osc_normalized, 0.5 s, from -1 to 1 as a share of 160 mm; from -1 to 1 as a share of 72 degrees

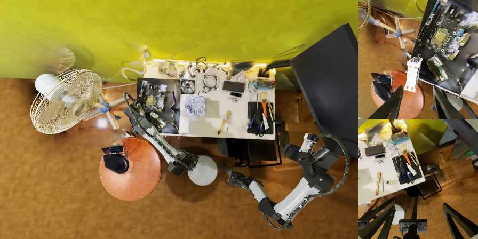R 281 -264 925, 46 1 -89, 2 -100 -1, 93. L 136 532 806, 11 28 -96, 63 -76 -15, 57. Camera 124 300 1834, 8 3 -100, 37 -93 1

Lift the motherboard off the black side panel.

[0.000, 0.000, 0.000, 0.000, 0.000, 0.000, -1.00, 0.433, -0.255, -0.213, 0.178, 0.003, 0.244, 0.10]
